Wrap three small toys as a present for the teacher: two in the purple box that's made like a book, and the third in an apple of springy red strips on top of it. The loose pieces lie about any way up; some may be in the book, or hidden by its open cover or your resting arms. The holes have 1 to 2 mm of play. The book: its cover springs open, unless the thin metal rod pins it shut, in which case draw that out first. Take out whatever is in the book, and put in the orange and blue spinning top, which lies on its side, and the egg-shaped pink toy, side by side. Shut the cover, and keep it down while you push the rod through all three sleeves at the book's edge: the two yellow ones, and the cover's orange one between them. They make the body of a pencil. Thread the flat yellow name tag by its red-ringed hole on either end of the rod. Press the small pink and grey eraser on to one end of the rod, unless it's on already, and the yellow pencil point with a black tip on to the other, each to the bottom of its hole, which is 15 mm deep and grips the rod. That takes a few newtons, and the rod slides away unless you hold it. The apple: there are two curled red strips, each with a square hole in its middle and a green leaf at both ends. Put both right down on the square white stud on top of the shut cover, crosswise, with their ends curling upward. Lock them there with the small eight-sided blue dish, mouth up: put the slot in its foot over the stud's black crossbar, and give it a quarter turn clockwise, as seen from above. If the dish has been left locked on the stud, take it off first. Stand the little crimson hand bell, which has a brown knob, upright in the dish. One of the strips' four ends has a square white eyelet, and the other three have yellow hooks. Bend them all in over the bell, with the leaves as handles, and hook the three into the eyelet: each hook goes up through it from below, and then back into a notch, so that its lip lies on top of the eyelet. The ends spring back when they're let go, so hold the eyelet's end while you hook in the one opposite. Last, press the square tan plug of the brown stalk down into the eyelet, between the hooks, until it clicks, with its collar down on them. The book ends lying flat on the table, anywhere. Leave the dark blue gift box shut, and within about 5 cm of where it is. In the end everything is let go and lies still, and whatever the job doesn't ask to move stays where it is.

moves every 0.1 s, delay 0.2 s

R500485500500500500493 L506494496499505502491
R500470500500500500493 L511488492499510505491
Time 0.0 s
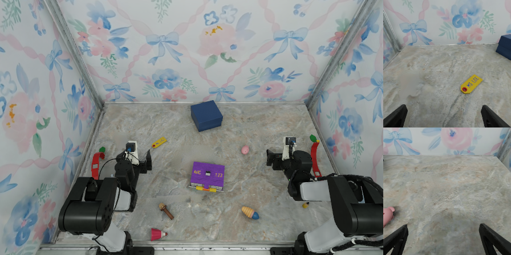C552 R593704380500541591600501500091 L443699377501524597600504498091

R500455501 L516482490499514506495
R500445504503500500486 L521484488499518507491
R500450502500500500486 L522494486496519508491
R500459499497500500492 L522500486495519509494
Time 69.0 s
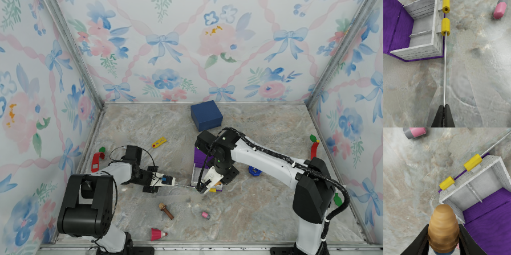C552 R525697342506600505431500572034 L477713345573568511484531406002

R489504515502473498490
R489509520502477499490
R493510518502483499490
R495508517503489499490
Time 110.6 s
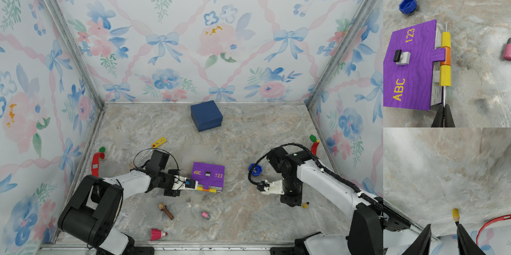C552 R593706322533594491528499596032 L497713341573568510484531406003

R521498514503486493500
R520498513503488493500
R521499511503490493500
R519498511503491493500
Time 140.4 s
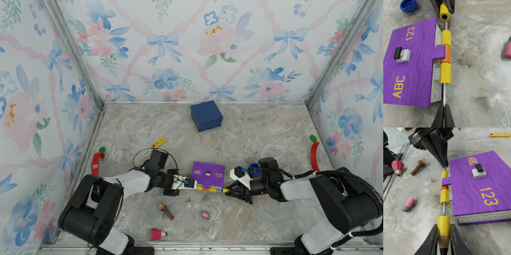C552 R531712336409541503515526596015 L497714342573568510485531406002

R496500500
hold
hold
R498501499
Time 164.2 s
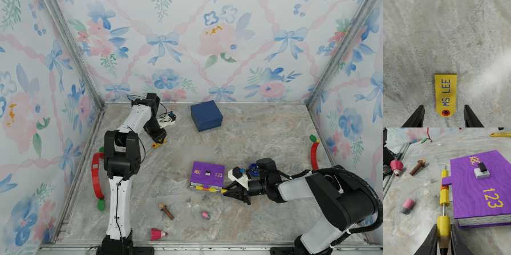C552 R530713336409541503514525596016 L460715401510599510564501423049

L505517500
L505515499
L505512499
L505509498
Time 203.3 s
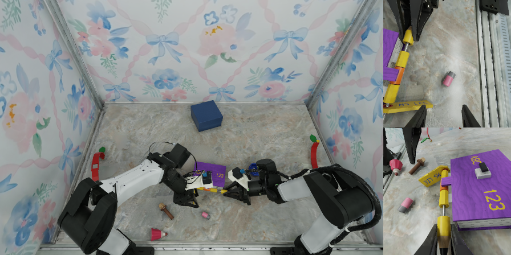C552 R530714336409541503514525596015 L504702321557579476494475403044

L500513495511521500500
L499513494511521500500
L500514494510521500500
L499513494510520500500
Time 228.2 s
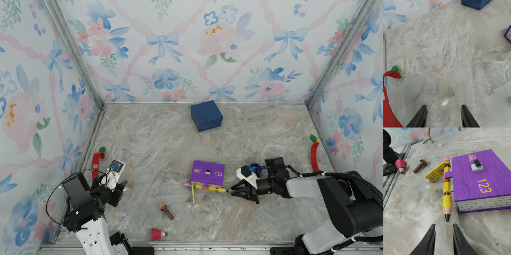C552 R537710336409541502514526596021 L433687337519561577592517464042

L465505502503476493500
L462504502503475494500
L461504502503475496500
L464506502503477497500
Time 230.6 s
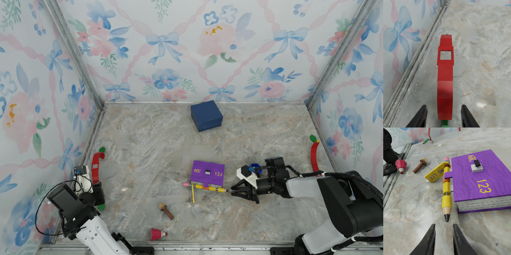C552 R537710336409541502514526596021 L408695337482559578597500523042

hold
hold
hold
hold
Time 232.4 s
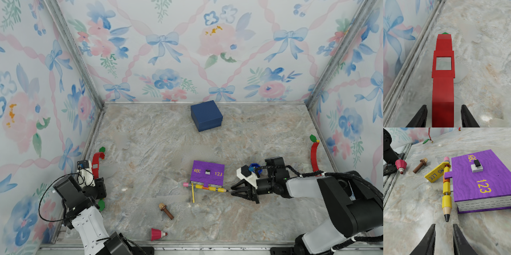C552 R537710336409541502514526596021 L407701344485563576598498521042

hold
L501502501
L501502500
L501502500
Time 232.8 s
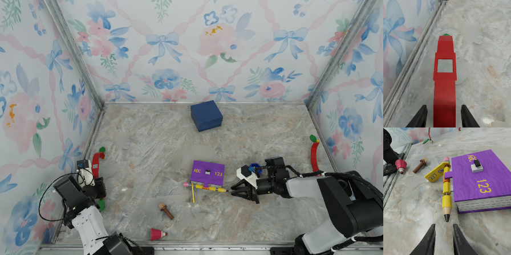C552 R537710336409541502514526596021 L406700344484562577598499521042

hold
hold
hold
L500500500499500500474
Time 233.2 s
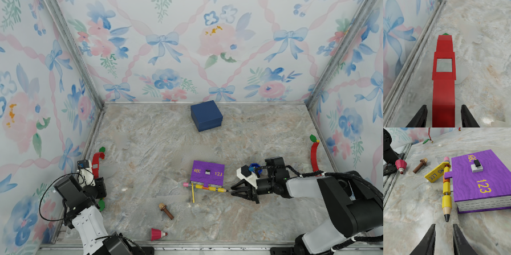C552 R537710336409541502514526596021 L407701344484562577598499521042

L500500500499500500474
L500500500499500500485
L500499500500500500493
L500499500500500500493
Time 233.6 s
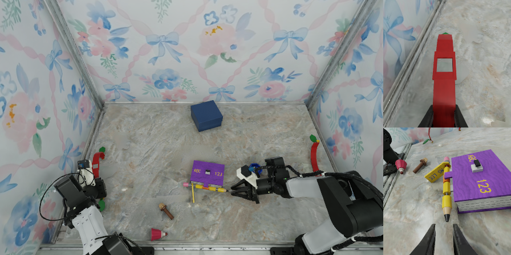C552 R537710336409541502514526596021 L407701345484563576598499521023

L500499500500500500493
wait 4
R512491500 L500490500
R524481501501501499500 L500480500
R528470500502500499506 L501471500
R523463494503498501506 L500465501
R508462489501496502505 L505465502500501498490
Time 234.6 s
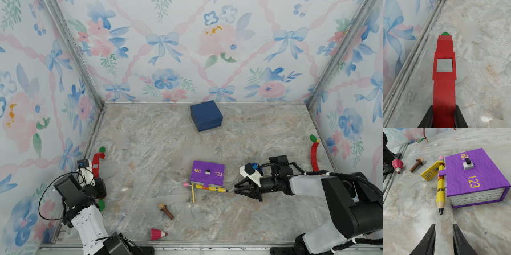C552 R543707340410543508519524595023 L406697345484563576598499521023

R499463487499496502500 L509467504500501495490
R493461490500497502500 L518471511500502487490
R491458495502498503500 L526475517500503480504
R489458498503499503500 L531479521499504475500
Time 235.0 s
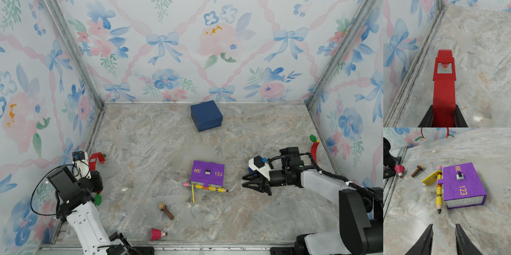C552 R546695341410543509519519596028 L408687347487562577598497520023

R488458501502500502500 L535482522498504472490
R486457506504502502508 L535483520498504473490
R485456510506503502508 L533484517498503474504
R486462511507504501500 L529485514498503478500
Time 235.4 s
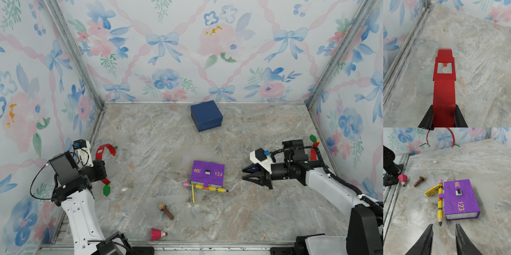C552 R543682342409539512518514597031 L417681354504566575596476517023

R482466520511506501506 L530485514497503477490
R479470528515508501506 L533484515496503476490
R481475526515507501500 L528486512497503480504
R481487531518509502500 L530486511496503479500
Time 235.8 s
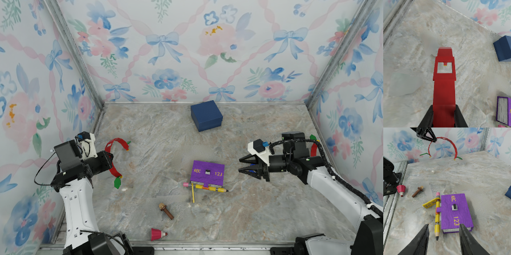C552 R538674346409537517521507598041 L425679359519567572589457517023

R479500535520510502500 L533485511494503478490
R482507530517509502500 L529486510495503481490
R486520525514508502500 L532485510494503480504
R489522524515508502500 L534486509492503478500
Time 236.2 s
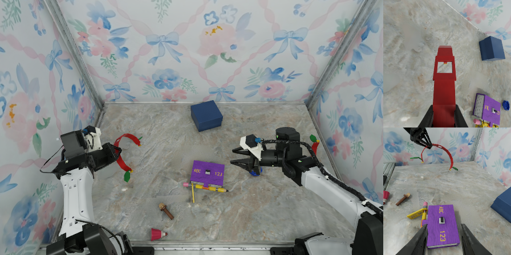C552 R532674353410534526526495596041 L433676363532567567581444518023

R491515518513506502500 L529488507493503481490
R494503512511504502500 L531488507491503480490
R497489508510503503500 L535487506489503478504
R497488505508502502500 L542486508487504476500
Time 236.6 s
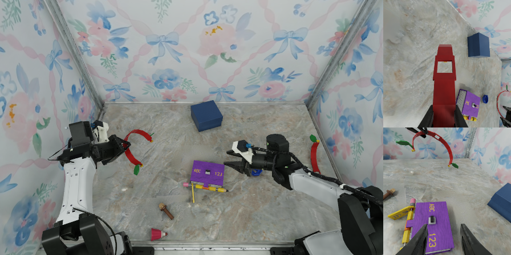C552 R530683358411532532530489595041 L440674366543566561572434522023

R498492503506502501500 L545486507485504475490
R498494502504502501500 L545487504483503475490
R499496501503502501500 L545487503481503475504
R499497499 L545488501479503476500
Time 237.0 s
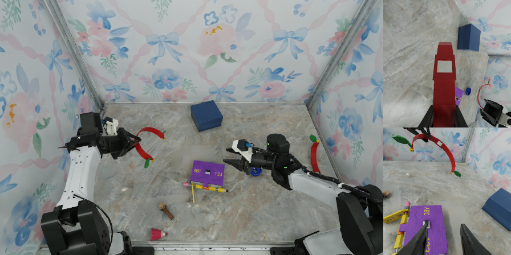C552 R529681360411529535532484594041 L453671369557564551559425529023

R500497499 L545489500478503477490
R500496499 L545490497477503478490
R500496500 L545490496476503478504
L545490494475503479500
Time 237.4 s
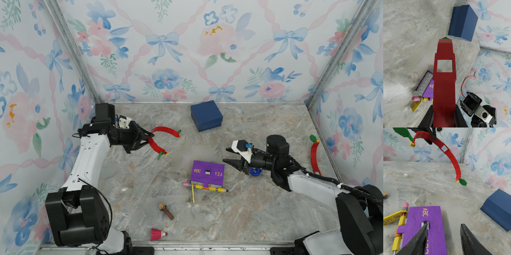C552 R529680360411528537533483593041 L466670372569562537546422542023

L545491493474503480490
L544492491473503482490
L544492490472503483490
L543493489471503484504
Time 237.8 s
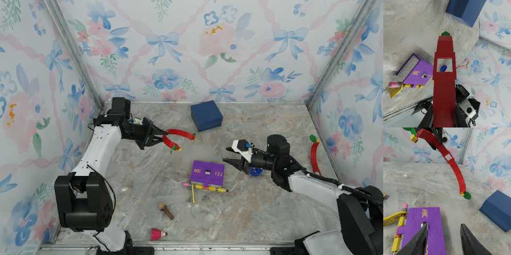C552 R529680360411528537533483593041 L479669372579557522537427558023

L543493488470503484500
L541494486470503485490
L540495485470503487490
L538495484470504488504
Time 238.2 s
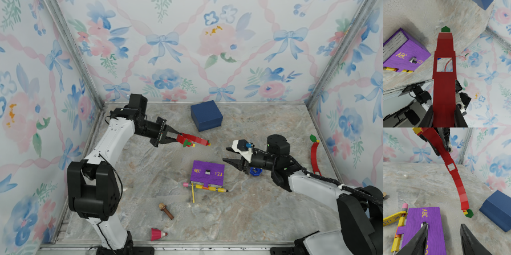C552 R529680360411528537533483593041 L492670370585553506532440573023

L536495484470504489500
L533495484471503490490
L529496483473503492490
L524495484476502493504
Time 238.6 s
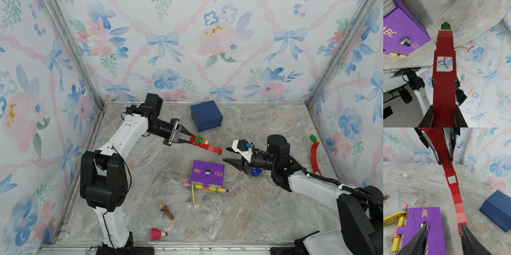C552 R529680360411528537533483593041 L503671368588547492532456584023

L519494486479502493500
L515495487481502494490
L513495489483502494490
L512495489485502494504
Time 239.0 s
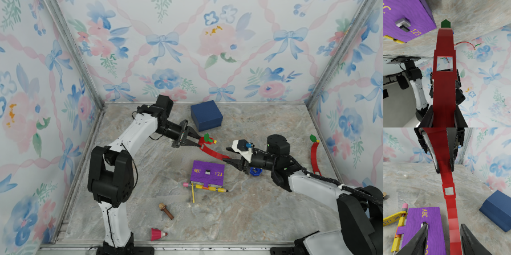C552 R529680360411528537533483593041 L510672365588544484532468589023

L511495489485502495500
L511495489486502495490
L511495490486502495490
L508495491487502495504
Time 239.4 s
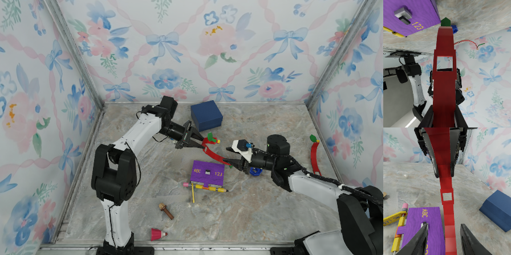C552 R529680360411528537533483593041 L513672364588542480533474591023

L506494492489501495500
L503493493490501495490
L502493492491501495490
L502493492492501495504
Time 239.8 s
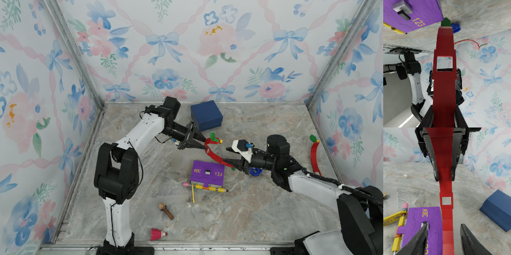C552 R529680360411528537533483593041 L514673364588541478533478592023

L502493493492501495500
L502495493493501496490
L501497495494501497490
L501499497496501498504
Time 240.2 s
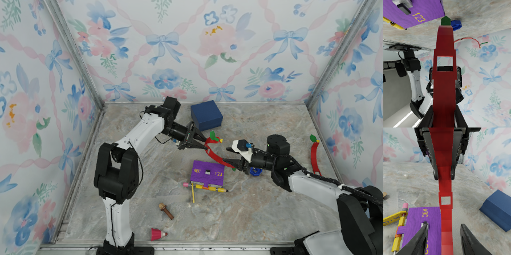C552 R529680360411528537533483593041 L515671363589538476533480592023

L500500498
L500499500500500500490
hold
L500498501502500500504
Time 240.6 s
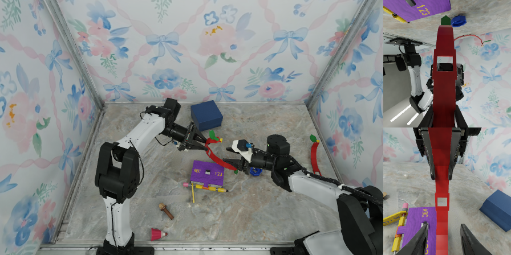C552 R529680360411528537533483593041 L515672362590535474533484593023

hold
L500498501502500500490
hold
L500499500501500500504
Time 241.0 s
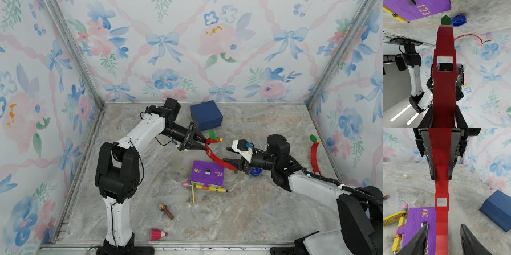C552 R529680360411528537533483593041 L515671362590535474533484593023

hold
L500499500501500500490
R493503502501499502500
R486506504501499504500 L500499500501500500504
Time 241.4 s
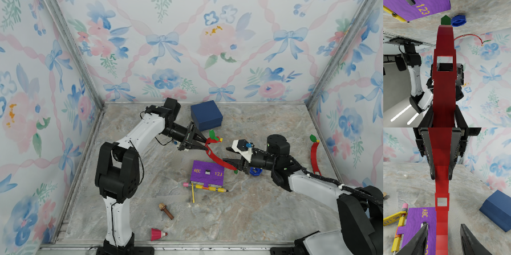C552 R529680360411528537533483593041 L515671362590535474533484593023

R487506504501499504500
R488507506501500505500 L500499500501500500490
R490504508502502506500
R489506507502502506500 L500500500501500500504
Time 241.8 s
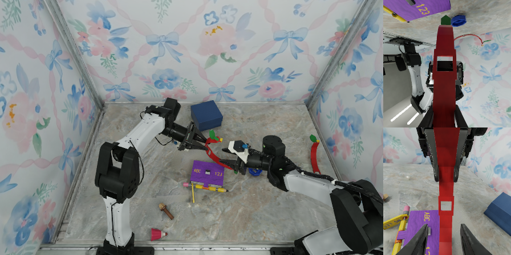C552 R525681360410526534531484594041 L515671362590535474533484593023

R493506506501502504500
R495506506501503503500 L500500500501500500490
R496506506501503503500
R495509506501503503500 L499500499500500501504
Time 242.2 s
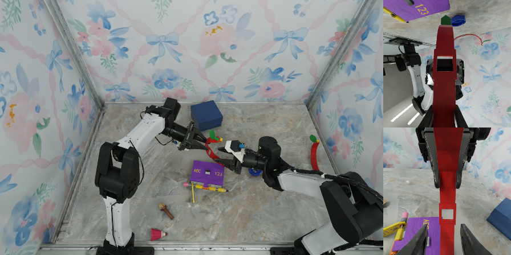C552 R522681361408521533530484594041 L515671362590535475533483593023

R495510506501503503500
R495509506501503503500 L499500499500500501490
R497507505501504502500
R500506505500504501500 L499500499500500501504
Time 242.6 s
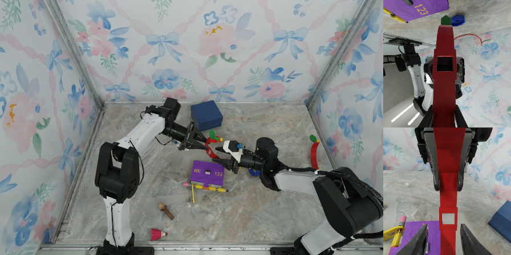C552 R519683362407518533530484594041 L515671362590535475533483593023

R502505504500504501500
R503506504499504500500 L499500499500500501490
R503507504499504500500
R503508503499503500500 L500500500500500500504
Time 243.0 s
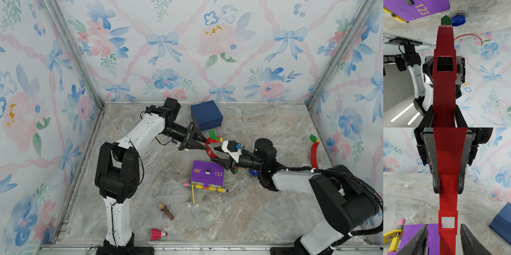C552 R518682362407516534531483594041 L515671362590535474533483593023

R503508502
R503507501 L500499501500500500490
R502504500
L500499501500500500504
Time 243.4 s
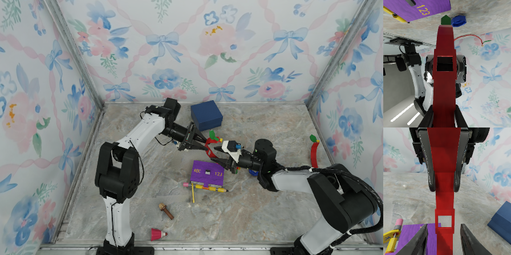C552 R518684363408516535533484593041 L515671362590536474533484593023

hold
L500501501500500500490
hold
L500501500500500500504
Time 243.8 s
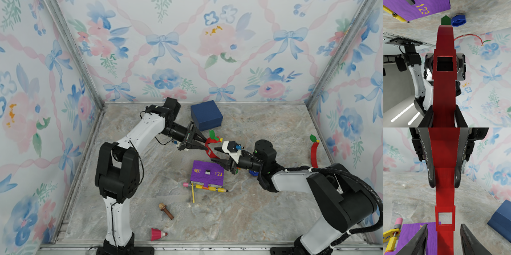C552 R519684363408516536533484593041 L515671362590536474533483593023

R498501502
R495501503500501500500 L500501500500500500490
R495500503
R493498504 L500501500500500500504
